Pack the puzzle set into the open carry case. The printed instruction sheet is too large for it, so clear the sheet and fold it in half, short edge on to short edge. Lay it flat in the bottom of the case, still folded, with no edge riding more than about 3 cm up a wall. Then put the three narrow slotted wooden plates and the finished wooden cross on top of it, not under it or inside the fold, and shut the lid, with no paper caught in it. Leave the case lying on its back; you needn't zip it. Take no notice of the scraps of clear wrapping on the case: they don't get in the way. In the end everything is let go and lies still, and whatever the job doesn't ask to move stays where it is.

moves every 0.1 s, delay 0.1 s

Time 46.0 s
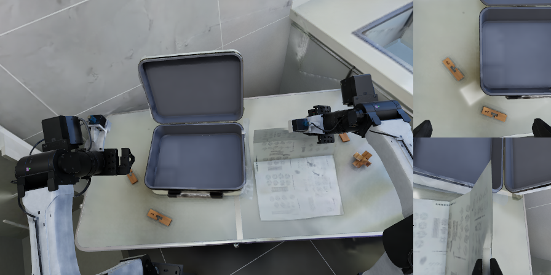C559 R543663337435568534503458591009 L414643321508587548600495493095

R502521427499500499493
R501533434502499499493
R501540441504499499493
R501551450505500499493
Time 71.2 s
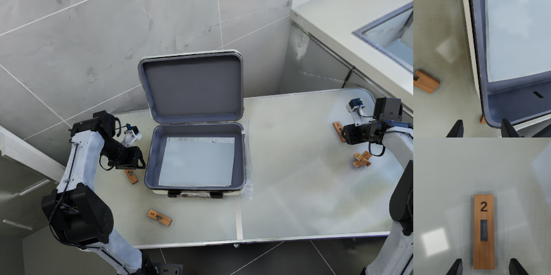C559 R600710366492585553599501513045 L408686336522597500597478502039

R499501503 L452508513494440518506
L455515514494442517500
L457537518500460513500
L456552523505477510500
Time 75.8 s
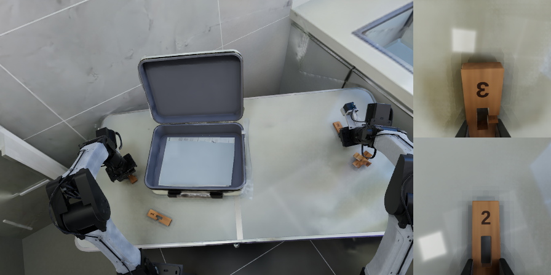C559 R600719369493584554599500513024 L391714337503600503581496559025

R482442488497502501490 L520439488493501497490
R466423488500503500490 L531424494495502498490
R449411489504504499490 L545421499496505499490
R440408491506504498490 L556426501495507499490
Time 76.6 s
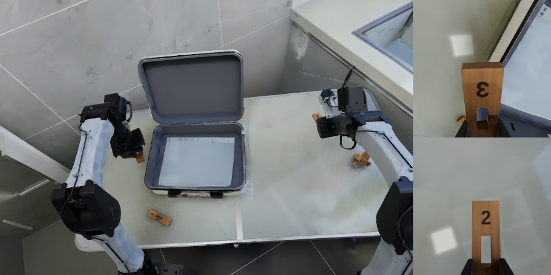C559 R570692363494586550599501511024 L414678345504600506594495534025

R431472481505512499490 L552543519499535500490
R431476480505512499490 L544562524502520500490
R433479479505513499490 L533572518501509500490
R435480480505513499490 L526571515501505500490
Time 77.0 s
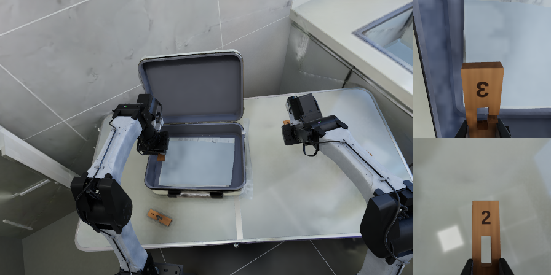C559 R542690356497587549600500507024 L432690348505600502600495499025

R434483482505513499490 L518558512501503500490
R434491483503513498490 L511546508
R436501480500513496490 L506532504500500500490
R438504478499513495490 L504524498498499500490
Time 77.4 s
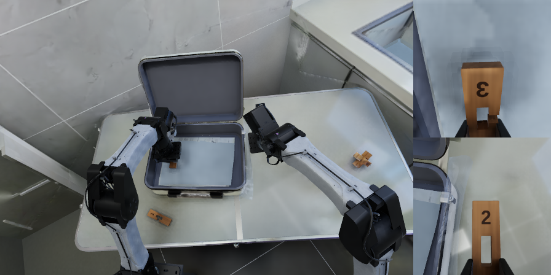C559 R512688350500586551600499501024 L436708349505600502600496495025

R440503479501512496490 L504516498
R441501481502512497490 L504512496497499500490
R446511489505510500490 L504509496497499500490
R451521496507508503490 L504509496496499500490
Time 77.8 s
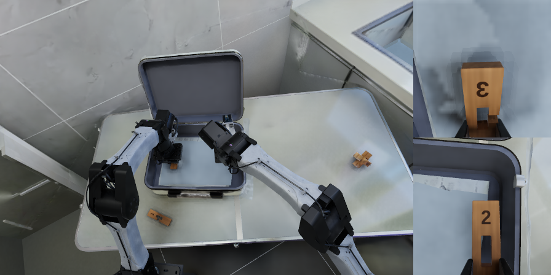C559 R490691345503586551600499496024 L436710350505600502600495495025

R474535501507506503490 L504509495496499500490
R487539509508504504490 L504508495496499500490
R498535512507503504490 L503507495497500500490
R501527513507503503490 L503503496
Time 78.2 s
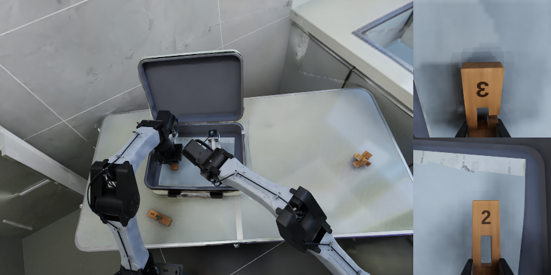C559 R480707341505586550600498494024 L436712349504600501600496495025

R500510513507503503490 L501501497
R501504511506503502490 L500501497
R503499509505502501490 L500501498
R504498508504502500490 L499501498
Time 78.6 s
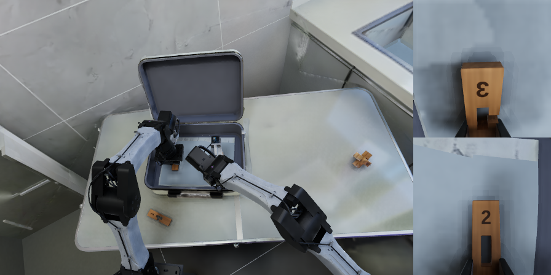C559 R480715341503586551600500494024 L437712349504600500600496495025

R504496508504502499490
R505495507504502499490
R505495507504502499490
R505495507503502499490
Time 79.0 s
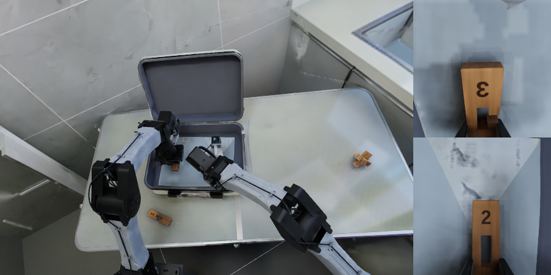C559 R480715342503585552600500493024 L437712349504600500600496495025

R505495506503502499490
R504495505
R502496503
R500496501
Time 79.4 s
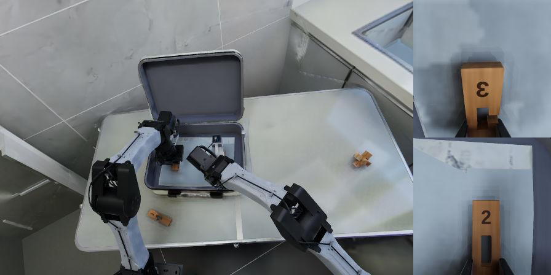C559 R481715343505584554600499492024 L437712349504600500600496495025

R499497500
R498497500
R498497499
R498497500
R498497499
R498497500
R498498500
R498497500
R498497500
R499498500
R499498500500499501521 L500499500500500500520
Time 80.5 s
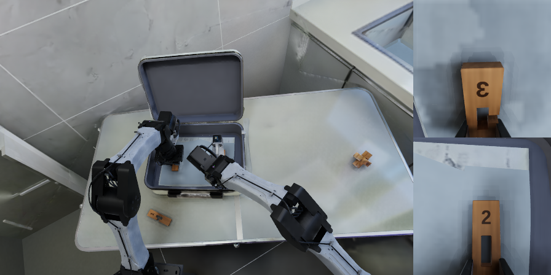C559 R482714343506584554600499491024 L437712349504600500600496495025

R499497500500500501521 L500499500500500500520
R504482496498500498515 L500481494498499500515
R509466491496500495500 L499462489496499501500
R508439485497500496500 L497440478498495501500
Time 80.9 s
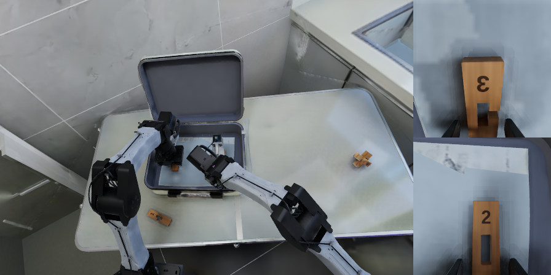C559 R482713343507584554600498491044 L437712347504600497600496495043

R508421479498500498500 L496422471503492500500
R525417478501505501505 L494419454505487500500
R540418478503508504505 L493422444506483499500
R564444485504514503510 L492445440504470500500
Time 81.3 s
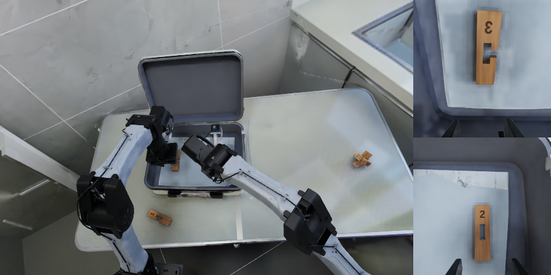C559 R483691341505584555599500489047 L435693339504600498600496502043

R578470494503518502508 L493467441501458499500
R587495502501521499511 L493483445500448499500
R588506507501521498507 L493488448501442499500
R585506505501520499511 L494492451503440499500
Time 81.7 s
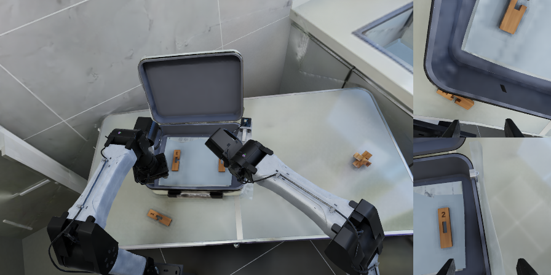C559 R507680336513583555596502473060 L431683320504600500593497538043

R582502502502518499507 L494494453504439499500
R581496503503518500511 L495505460505443499500
R581495503503517500507 L496513468506446498500
R582498502503517499511 L498535483507465498500
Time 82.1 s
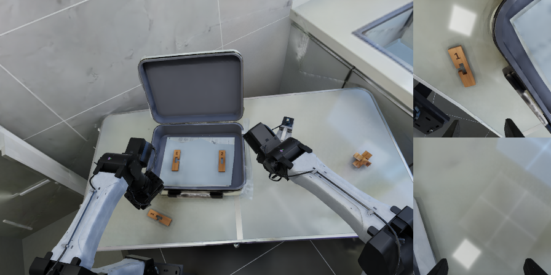C559 R538682335527583549587501451075 L427686301502600502554497584043

R583501501502517499507 L499551497510483498500
R581503501501516498511 L500554498506494499500
R580504503501515498508 L500547498503497500500
R576513506502513498509 L501523506505498499500
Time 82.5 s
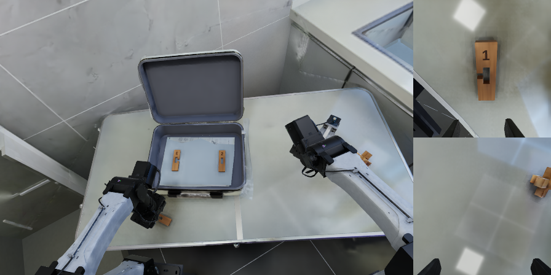C559 R563682335536582544576502435087 L426702293501600499543501590043

R574521509502511499505 L501509510506498499500
R566534512503507499500 L501499512506498499500
R558542516504503500500 L501497509505499499500
R543544510501501500500 L501497506504499500500
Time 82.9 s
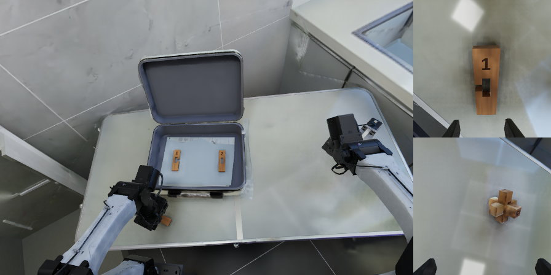C559 R592691334546580538562502421093 L426707294501600501543499590043

R531544504497500500500 L501497505503499500500
R515532503496498501500 L501497504503499500500
R505521502497497501500 L500497503
R498512502498496501500 L500497503
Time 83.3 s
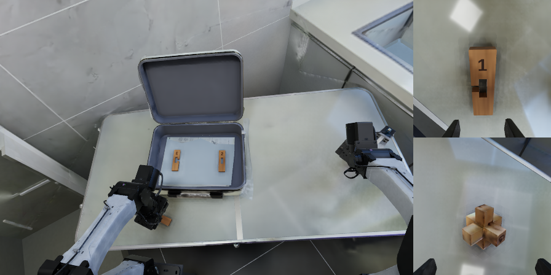C559 R600699335547581536560501420093 L426707295501600502542498591043

R498510501498497501500 L500497502
R499511499497498501500 L500498501
R499512498497498501500
R499511498497498500500
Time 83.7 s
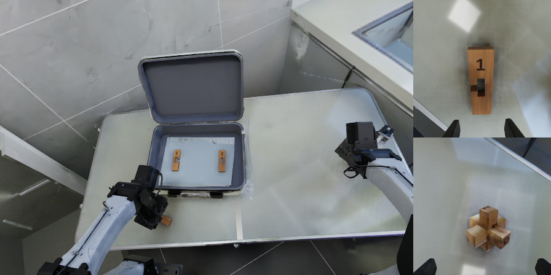C559 R600700336546581537561502421093 L426706295502600503541496591043

R500510498497499500500
R500505499
hold
hold
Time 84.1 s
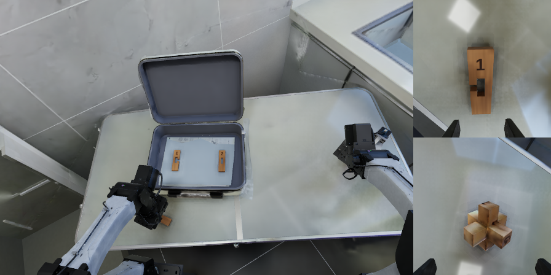C559 R599702335546582535562499421093 L426706295502600503541496591043

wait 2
L500511504502500500500
L501523508504500499500
L501529505503500500500
L500531499500500500500
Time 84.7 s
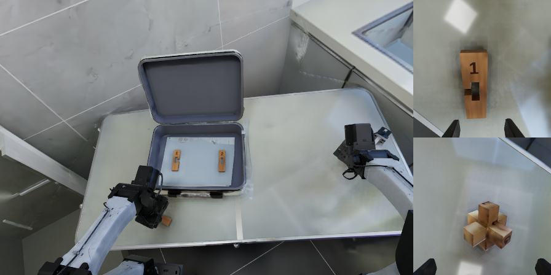C559 R599702335546582535562499421093 L426710296502600506541493591043

L500524497498500500500
L499519495497500500500
L499513495
L500510494
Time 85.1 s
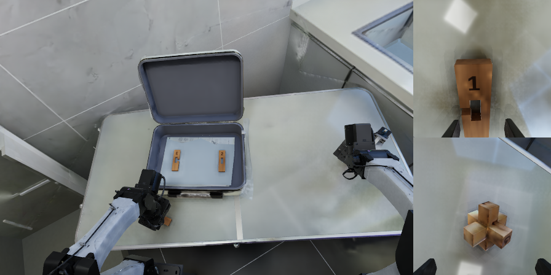C559 R599702335546582535562499421093 L426714296502600506541494591043

L500508494
L500508494
L500508493
L500508493497500500500
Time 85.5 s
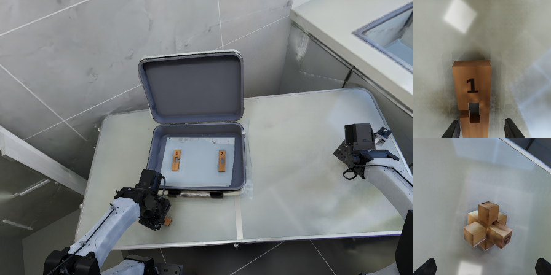C559 R599702335546582535562499421093 L426715296502600506541494591043

L500506494
L500503497
hold
hold
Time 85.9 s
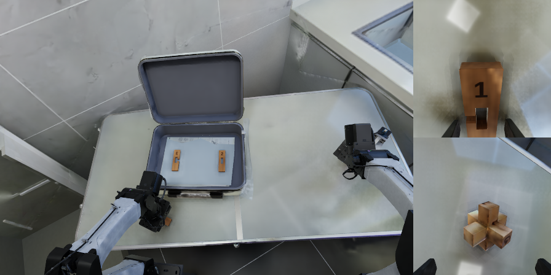C559 R599702335546582535562499421093 L426716295502600504541496591043

hold
L500500499500500500468
L500500499500500500468
L500500499500500500482
L500500499500500500488
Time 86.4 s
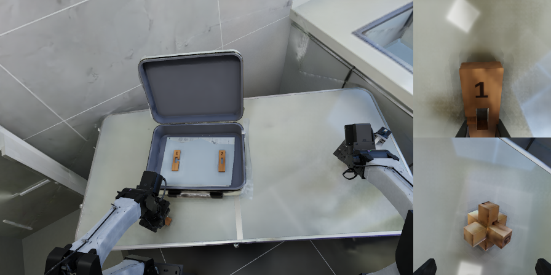C559 R599702335546582535562499421093 L426716295502600504541496591024

L499481491496500500488
L498463482493500501488
L498438482493500501490
L499421487495500501490
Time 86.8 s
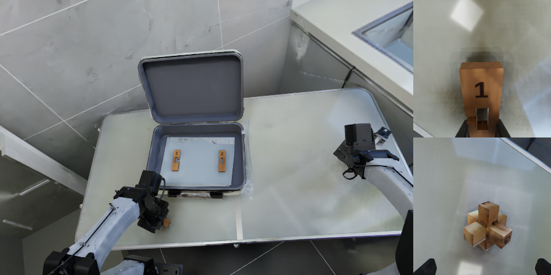C559 R599702335546582535562499421093 L425711293501600501541499591024

L503422501495504500490
L506430511495509501490
L509454521496529500490
L512473526497547500490
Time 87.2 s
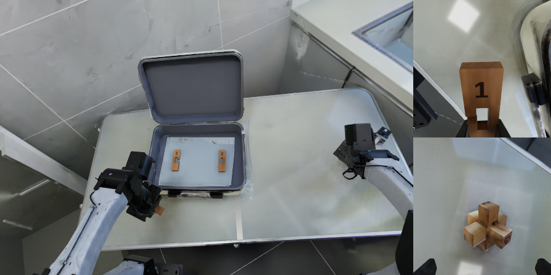C559 R600702335546582535562500421093 L427688299502600504545496589024

L513488530498558500490
L515492535499562500490
L517494542500563499490
L518495545500563498490
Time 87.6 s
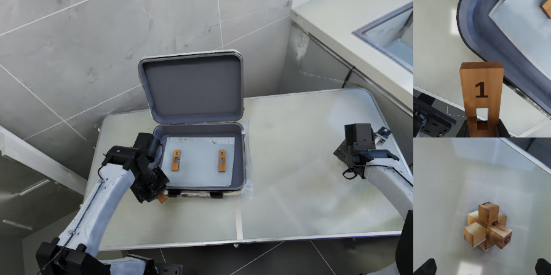C559 R600702335546582535562500421093 L433684312503600499586498551024

L519496547501563498490
L519496546501563498490
L519497544501563498490
L518498543501563498490
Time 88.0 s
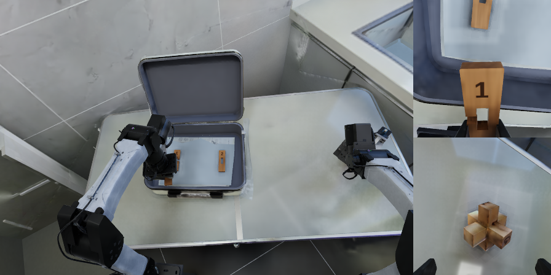C559 R600702335546582535562499421093 L441685328504600497600496496024

R506510506501501500500 L517503541501562499490
R513521513502503500500 L517508540501560499490
R517530516501505500500 L519526546502547499490
R518536517500505500500 L521542553503535499490
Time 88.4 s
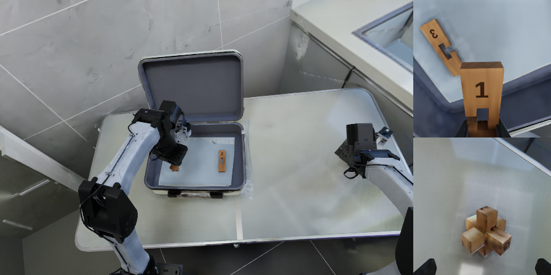C559 R602704336547582534560500420093 L447688339503600495586495450024

R514530516501503500500 L519551550504525499490
R511521515503503500500 L517551546506520499490
R508513513503501500500 L513538533507514498490
R505509510 L510527526508509498490
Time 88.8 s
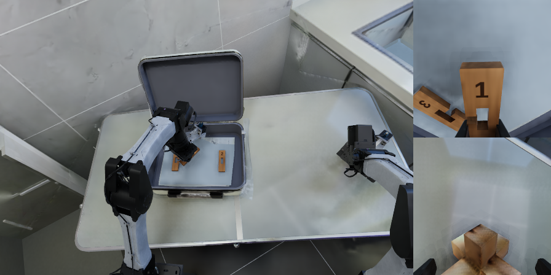C559 R607714339548582531556498417093 L452707351502600492571494430024

R502507507 L507518514506505498490
R501507505 L504517504502504499490
R500508503 L504512501501503500490
R500508503 L504507503
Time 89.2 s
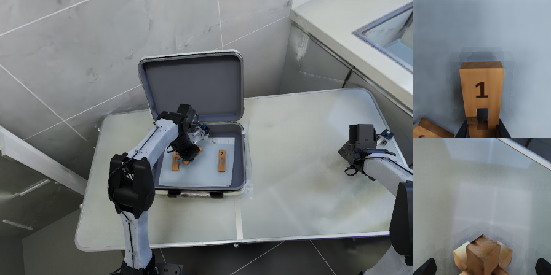C559 R608713340548581532556500417093 L453711352502600495569495428024

R499508502 L504503505
R499507502 L504503504
R499505501 L504502503
R499502501 L504503503
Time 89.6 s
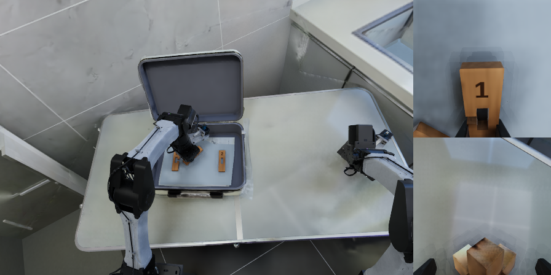C559 R608715341548581532556500417093 L453712353503600496569496428024

L503503502
L502502502
L500502501
L500500501
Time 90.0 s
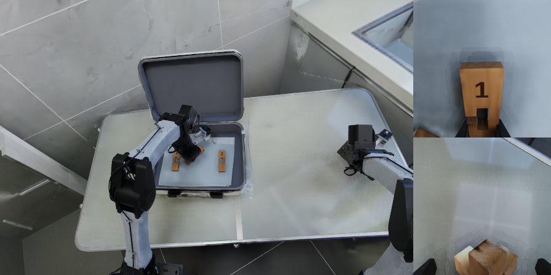C559 R608715341548581533556500417093 L454713353503600496568496426024

hold
hold
R500501499499500500460 L500499501500500500520
R500501499499500500460 L500499501500500500520
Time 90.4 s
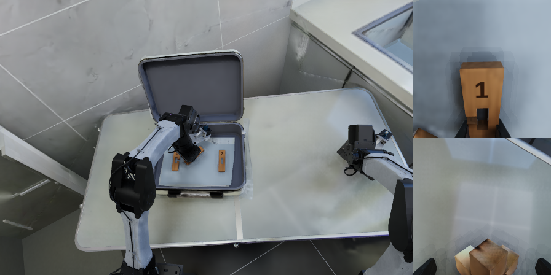C559 R608715341548581533556500417076 L454713353503600496567496426028

R500500499499500500462 L499481497499500500515
R500501499499500500482 L498462494497500500500
R500500499499501500483 L482446492503495498500
R500500499500500500483 L465438488509491496500
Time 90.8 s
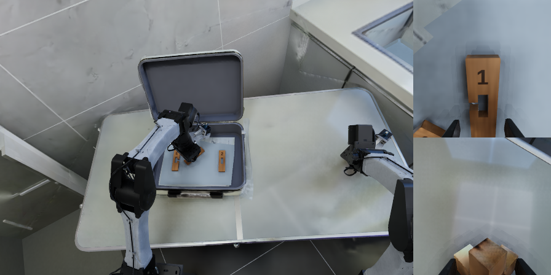C559 R608715341548581533556500417055 L454707354503600497567496426043

R499482493497501500490 L446443475511487494500
R498465488495501501490 L434444472514483493500
R481446487496498500490 L434452470514483492500
R464429490499496500490 L439460470513485492500
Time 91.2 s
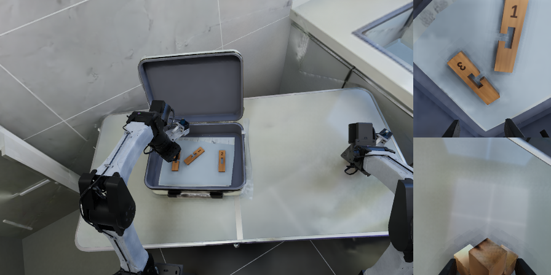C559 R608713339547584528556496417055 L436693347506600505577499436043

R448425492501494499490 L443466470512486491500
R438429493501493499490 L444467469511487491500
R433444490501491499490 L444466469512487491500
R433454488500490499490 L446466468512488491500
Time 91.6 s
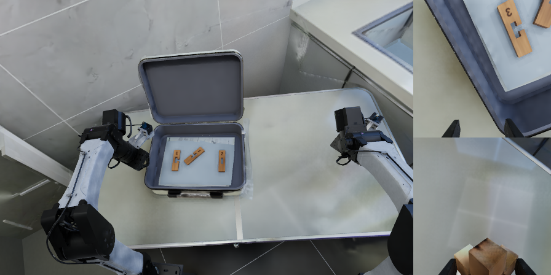C559 R590692342543583535565498424055 L413683338510598517588499453043

R428465489501486499490 L451468468511489491500
R425470493503483499490 L455470468510490491500
R423480494504482499490 L465473476509492493500
R423487494503482499490 L472473484510493495500
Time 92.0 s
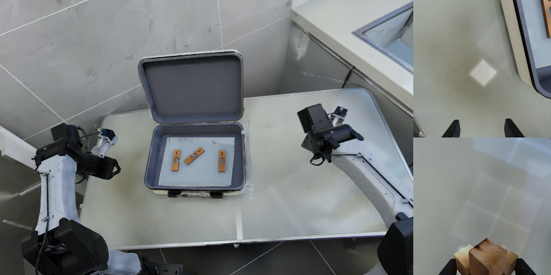C559 R564684342535584542579498439055 L392676329512596526595496469043

R423493496502482499490 L488476494509497498500
R423498497501481499490 L500481498507500498500
R423500496501481498490 L506485500506501498500
R422500496501480498490 L506486500506501499500
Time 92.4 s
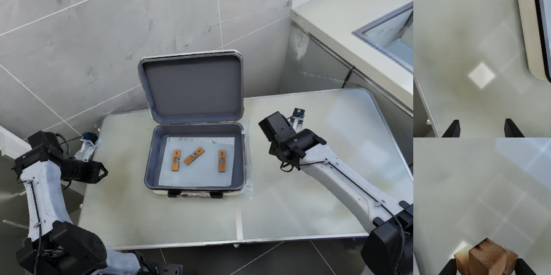C559 R537683342524583550591499459055 L385673326513595530596495474043

R420499496500478498490 L505486501506501499500
R420499496500478498490 L505486500505501499500
R420501495499477498490 L504487500505500500500
R419504493499476499490 L503490500504500500500
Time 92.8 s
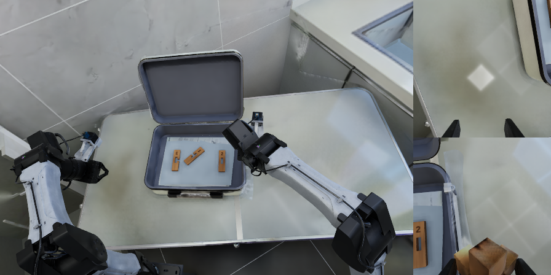C559 R510684343513583555598498481055 L386671326514594532596494473043

R419512493499477499490 L501495500
R420520494500477500490
R427535495500482500490 L499502500
R434546495501486501490 L498503500
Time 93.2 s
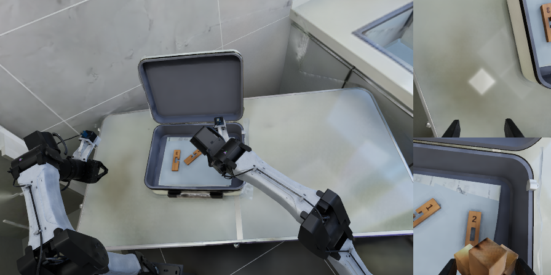C559 R482690343498583556600498506055 L387669326515593535596495472043

R442547498502490502490 L498503500
R447543500503491504490 L498502500
R460528502504494506490 L499503500
R471516504505496507490 L499502500
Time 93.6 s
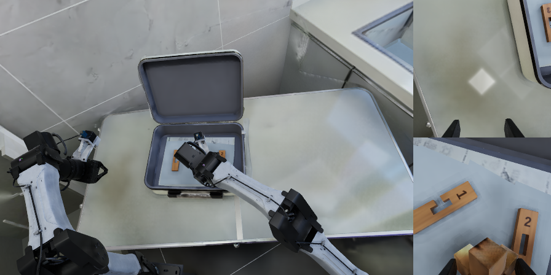C559 R469707342495584554599496515055 L387669326515593535596495473043

R483507503504498506490 L499502501
R491508501503499503490 L499502500
R495509498 L499502500
R496505497 L499502500
